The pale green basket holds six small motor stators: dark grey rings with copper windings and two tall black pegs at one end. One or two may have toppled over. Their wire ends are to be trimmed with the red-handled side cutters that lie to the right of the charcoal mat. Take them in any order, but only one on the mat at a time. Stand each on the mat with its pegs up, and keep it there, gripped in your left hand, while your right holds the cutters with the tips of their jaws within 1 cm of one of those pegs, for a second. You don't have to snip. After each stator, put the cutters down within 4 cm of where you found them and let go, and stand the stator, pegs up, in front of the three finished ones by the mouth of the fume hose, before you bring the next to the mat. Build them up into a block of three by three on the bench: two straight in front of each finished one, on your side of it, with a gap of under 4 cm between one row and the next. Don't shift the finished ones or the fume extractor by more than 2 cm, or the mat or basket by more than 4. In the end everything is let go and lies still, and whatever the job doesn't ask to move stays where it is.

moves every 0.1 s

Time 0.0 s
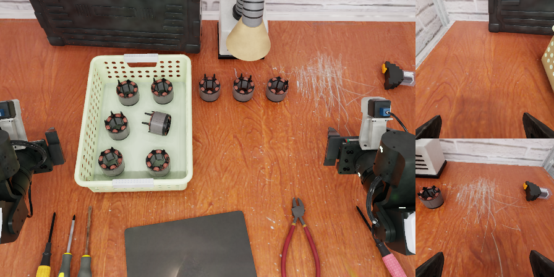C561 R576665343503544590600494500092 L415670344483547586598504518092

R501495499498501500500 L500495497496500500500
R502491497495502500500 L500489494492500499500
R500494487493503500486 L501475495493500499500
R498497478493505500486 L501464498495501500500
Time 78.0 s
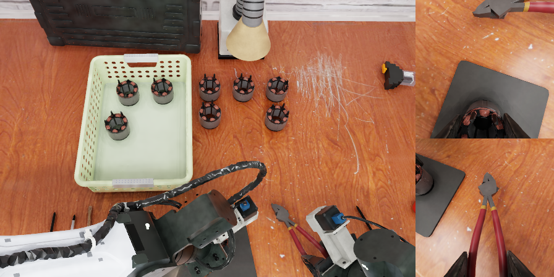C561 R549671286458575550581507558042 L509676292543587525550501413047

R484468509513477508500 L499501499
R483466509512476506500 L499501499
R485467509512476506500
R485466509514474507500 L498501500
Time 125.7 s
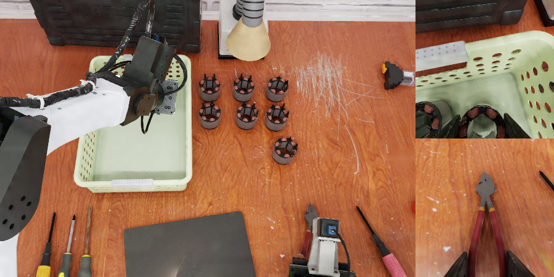C561 R550678284513576563599494488041 L477674371505579561599504486048

R481469518514480506500 L508457517511500495500
R484477518515477506500 L509460519512500494500
R485480518515477506500 L510460521513500493500
R482477518515477507500 L511459522514500493500
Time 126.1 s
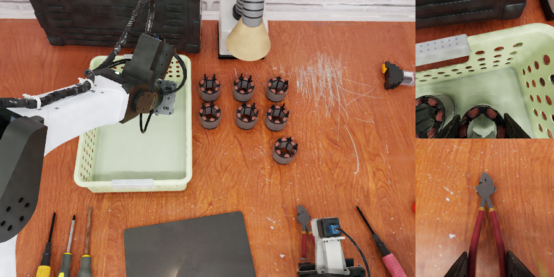C561 R551677283496578562599497510041 L476674370504581559599505486048

R478474518516477508500 L512458524515500493500
R478473517514477507500 L512458524515500493500
R479474516512477506500 L512458524515500493500
R479470518512478506500 L511441519513500494500
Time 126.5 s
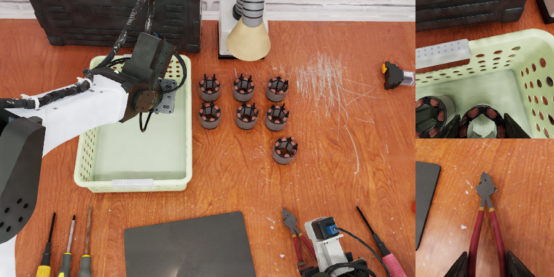C561 R549676283478579557594502534041 L477672371505580560599505486048

R479469518512478507500 L509428512509500496500
R480467519514479509500 L511427488507502497500
R481467520516480510500 L513437463505504498500
R483467520518482510500 L517465439504506499500
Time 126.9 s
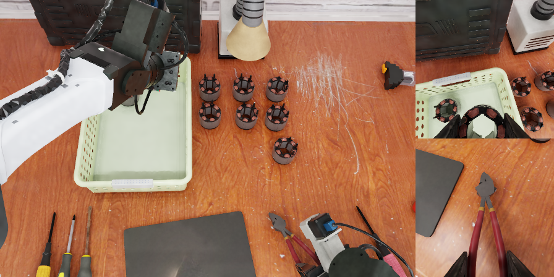C561 R547675283463579549585508552041 L481647367512572568598501482048

R484467521519483510500 L521488429503507499500
R484464522520484510500 L519509423500506501500
R485462524521485509500 L518513425500505501500
R486460524522485509500 L516509427501504501500
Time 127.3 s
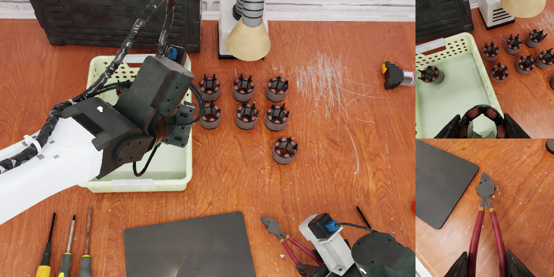C561 R546673282451576544575511565041 L489647339519574565595503469048

R487459525522486509500 L514505427501504501500
R488459526523486508500 L513503429502503501500
R489459525523485507500 L513505430502502501500
R490461525523484506500 L516509432503503500500
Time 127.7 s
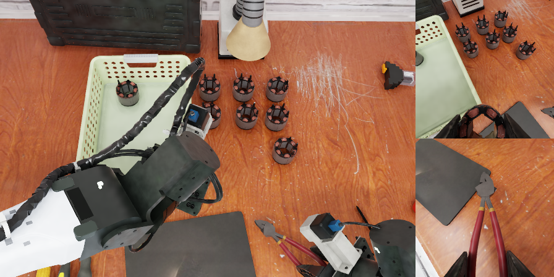C561 R545672282442572538566514574041 L498645312528573563590503457048

R492463524523483505500 L518512435503503498500
R492463524523481505500 L518524452504502496500
R492463524524479505500 L517532470504500494500
R495469523527479506500 L512543490503498495500
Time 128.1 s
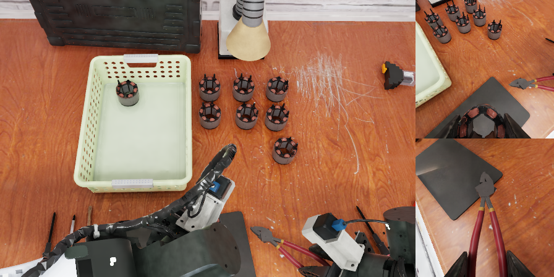C561 R545671282433569528553517583041 L504651293536572560585501447048

R497477521529479507500 L510547502503496494500
R500477522528480504500 L506552506503496496500
R502478521524479501500 L503554506502497498500
R503480521521479498500 L501544505502497499500
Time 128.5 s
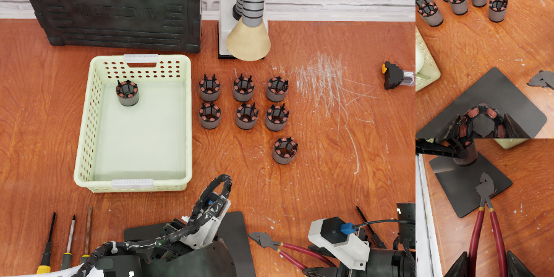C561 R546670282424562521538516591041 L503668292534573560585502448048

R504479524521479498500 L500533505502497499500
R503483527522480497500 L501523506503497498500
R502488528520482497500 L501520506503497498500
R495499522516486495500 L497522505502497501500
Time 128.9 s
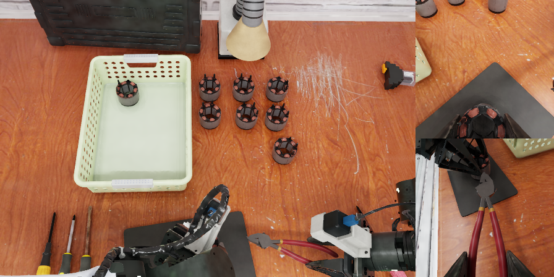C561 R545668284420560509521513597041 L504674292535572560586501448048

R489507517512491494500 L493525504501497503500
R491503517512494494500 L497517504501497501500
R497500520512499495500 L502508504501498498500
R503498524512502495500 L503504505502498498500
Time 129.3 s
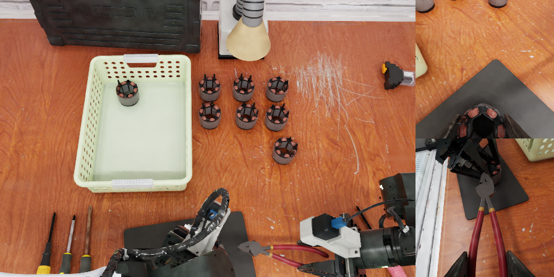C561 R542669283420559503513512598041 L504676292535572560586502448048

R504498524512502495500 L502505504502498498500
R504498522511502495500 L500506504
R504498521511502495500 L500506504
R504498521511502495500 L499507504
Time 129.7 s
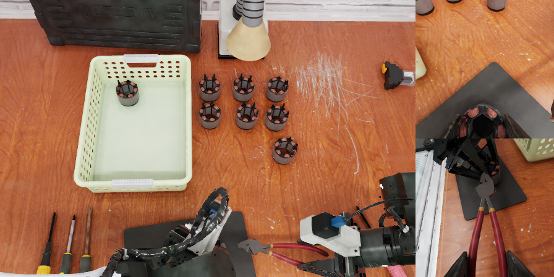C561 R542669284420559504513512598041 L505675293536571560586500448048

R504498521512501495500 L498507503
R504498520511501495500 L497508503
R503498517509501496500 L496507503
R502497513507501497500 L496505502
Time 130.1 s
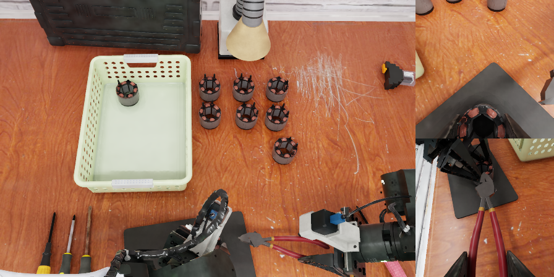C561 R543669287422562509515505599041 L505676293536570561586500449048

R500497509505500498500 L497503501
R500498504 L497503500
L497503500
L497503500
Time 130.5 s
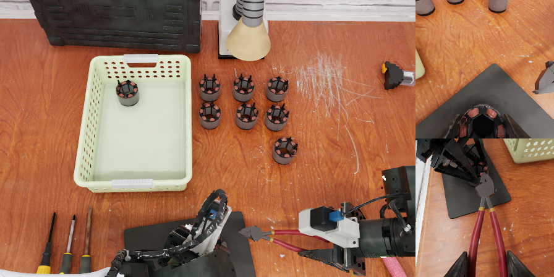C561 R543668289423563511515501599041 L505676293536570562586500449048

L497503500
L497503500
L498503499
L498503499
L498503499
L498503499
L498503499
R491502508501503500500 L497504499
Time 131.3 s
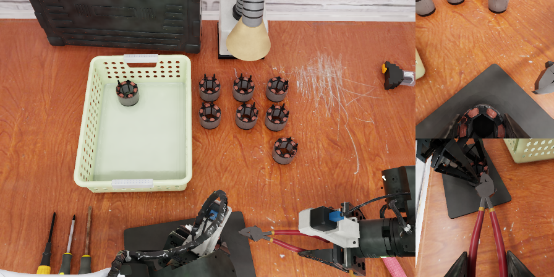C561 R543668289423563511515501599041 L505676293536570562586500449048

R483504518504506500500 L497505499500500501500
R475506520505506500500 L499504500
R473508518504507501500 L500502500500500500500
R474509514502506501500 L500502500
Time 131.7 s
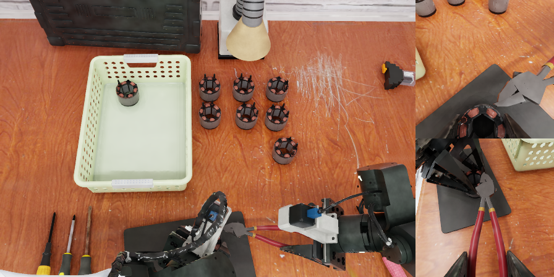C561 R535670292423563512514499599041 L505676293536569563586500450048

R475509511502505501500 L500502500
R483512504499503500500 L500502500
R489516497497502499500 L500502500
R495510499498502500500 L500502500
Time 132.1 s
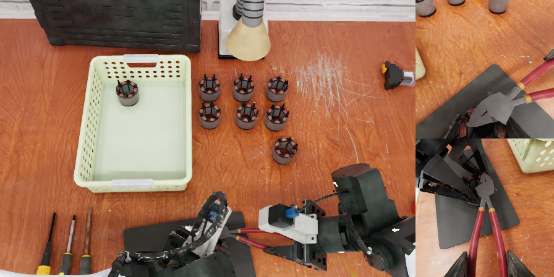C561 R529673291423564509513503599041 L505676293536569563586501450048

R497503502 L500502500
R499499504502502502500 L500502500
R499499504503502502500 L500502500
R499499504503501501500 L500502500
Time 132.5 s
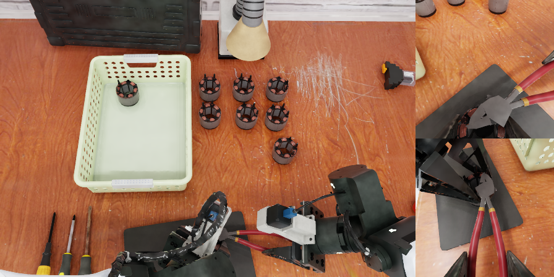C561 R529673291423564508514504599041 L505676293536569563586501450048

R499500504503501501500 L500502500
R499500503503501501500 L500502500
R499500503503501501500 L500502499
R499500503 L500502499
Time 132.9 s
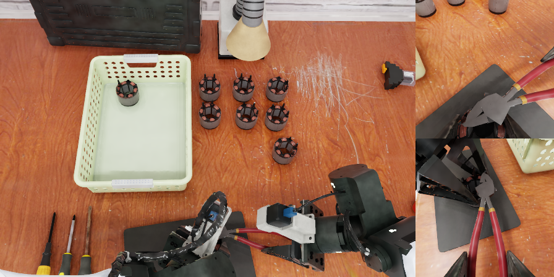C561 R528673292423563510514502599041 L505676293536569563586501450048

L500502500
L500502500
L500502500
L500502499
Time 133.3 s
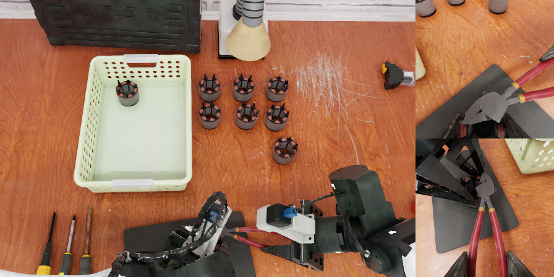C561 R528673292423563511515501599041 L505676293536569563586501450048

L500502499
L500502499
L500502499
L500502499
L500502499
L500502499
L500502499
L500502499
L500502499
L500502499
R509494490497497500500 L500502499
R518489481495494501500 L500502499
R525487479495494502500 L499492501498501502500
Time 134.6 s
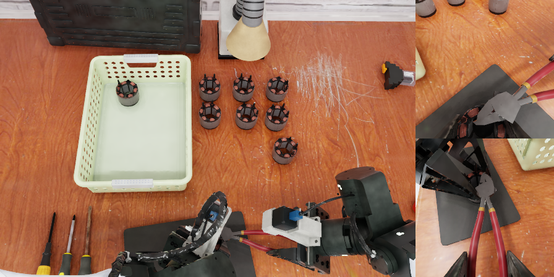C561 R532672290424564510515502599041 L505676293536569563586501450048

R527486480495494503500 L498482502497501505500
R527486485495497503500 L503470504498501502500
R528486490495501504500 L508458507500501497500
R524493495495513501500 L512461504501501494500
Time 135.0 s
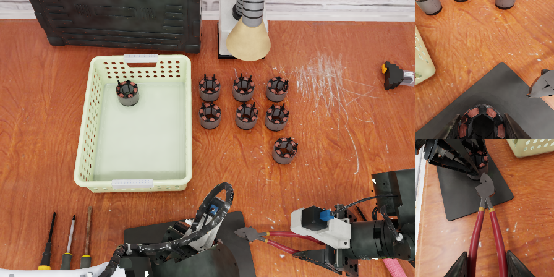C561 R543671290425565513520504598041 L503674294530573562587505451048

R520501499494523499500 L513469502501502493500
R512503500495528498500 L512477501501502493500
R511508503492532497500 L511480500501502494500
R510506507494534497500 L512479501501502493500
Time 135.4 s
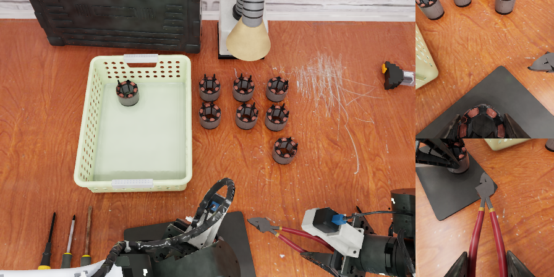C561 R546670289431566531542501591041 L503672295530573562587505451048

R511503511496536498500 L512479501501502493500
R513502512497535498500 L513478501501502493500
R514502512497535498500 L513478501502502492500
R514499513498533499500 L506466501501500496500
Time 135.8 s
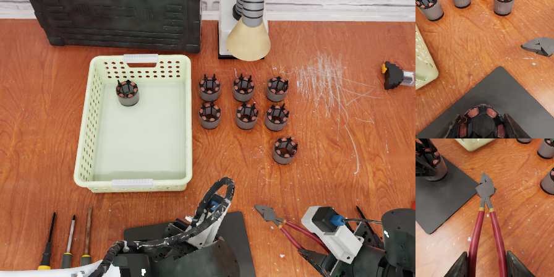C561 R546670290442566548563500577041 L503671294532572561587504450048

R514497513500532500500 L499455502500499501500
R515493515501532501500 L497447510501494503500
R514489516503531502500 L492449518502489505500
R513486516504531502500 L488464533503480508500
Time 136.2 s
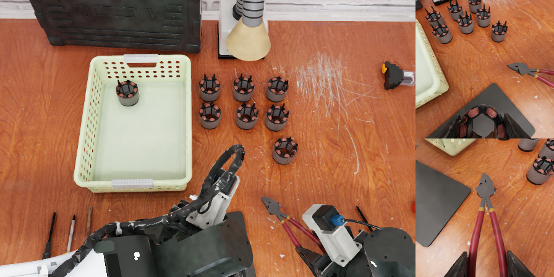C561 R546669290452566557577502563041 L506652298531570564589502454048

R512483517505531503500 L486476545504472509500
R512483516505532504500 L487491553504468511500
R513482516505534505500 L487502553504467513500
R512480515505535505500 L486505549504470513500
